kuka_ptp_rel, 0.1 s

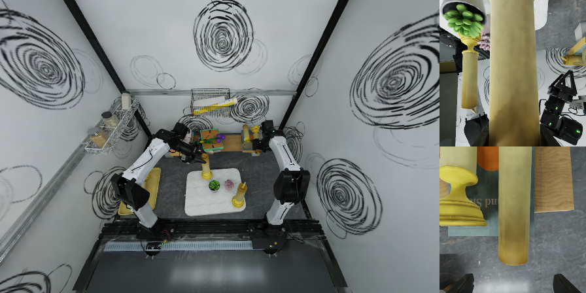R joints 0 102 98 -59 2 3, 434 -306 206, 43 -3 -90, -6 -100 0, 74. L joints -24 102 105 -75 53 -112, 287 35 296, -13 -81 -57, 98 -17 2, 40. Camera -110 -40 885, 63 -1 -78, -1 -100 0

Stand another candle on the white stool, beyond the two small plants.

R: PTP_REL {A1 0.00, A2 0.00, A3 0.00, A4 -0.08, A5 0.00, A6 0.00}
L: PTP_REL {A1 0.00, A2 -0.22, A3 -0.45, A4 0.29, A5 -0.01, A6 -0.05}
L: GRIP(24.5)
